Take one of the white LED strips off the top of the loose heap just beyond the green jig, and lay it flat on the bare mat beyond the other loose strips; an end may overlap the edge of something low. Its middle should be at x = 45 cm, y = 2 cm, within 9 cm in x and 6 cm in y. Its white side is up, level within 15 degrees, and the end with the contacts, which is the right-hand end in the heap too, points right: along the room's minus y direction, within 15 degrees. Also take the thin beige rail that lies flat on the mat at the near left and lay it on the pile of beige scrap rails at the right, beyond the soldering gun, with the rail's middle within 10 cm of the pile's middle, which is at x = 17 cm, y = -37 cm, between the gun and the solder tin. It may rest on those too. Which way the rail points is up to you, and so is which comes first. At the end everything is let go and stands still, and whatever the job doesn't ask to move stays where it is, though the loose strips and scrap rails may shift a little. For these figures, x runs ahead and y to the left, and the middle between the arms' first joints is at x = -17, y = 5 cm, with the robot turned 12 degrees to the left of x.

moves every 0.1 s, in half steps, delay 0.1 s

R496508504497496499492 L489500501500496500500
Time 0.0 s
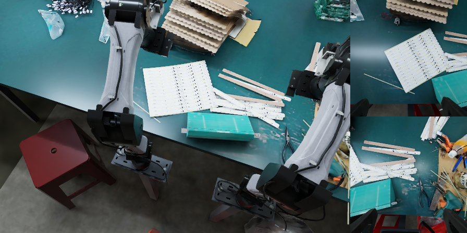C563 R591655346517589542594498467092 L482653388518588544594498466092

R491516509497490499492 L480500501500492500500
R481536521492478497488 L456500502500482500500
R471552535488468495493 L432500503500474500500
R462562546486458494488 L416500502500466500500
R465566551485456492492 L414500498500466500500
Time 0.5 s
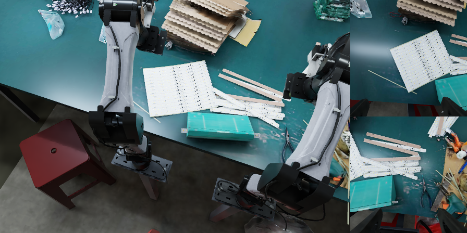C563 R587660349511591539597497477076 L475653389513588546597498476092

R468566552487454491488 L414500494500466500500
R468566552487454488492 L414500489500466500500
R467566550487452488488 L414500485500464500500
R467568550487452488492 L416500480500466500500
R467570550486452489488 L416500475500466500500
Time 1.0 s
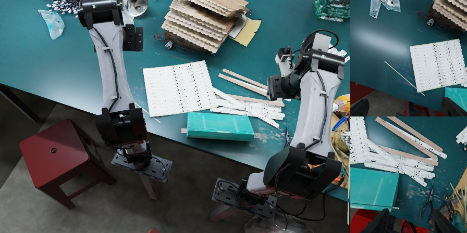C563 R579674358503595530600494508057 L457653389501588548600498500092

R466570548486452489492 L417500472500466500500
R464570549485452492489 L420500466500466500500
R465572547485452492492 L423500463500466500500
R464572545485450492488 L425500457500466500500
R462572544484450490492 L426500454500466500500
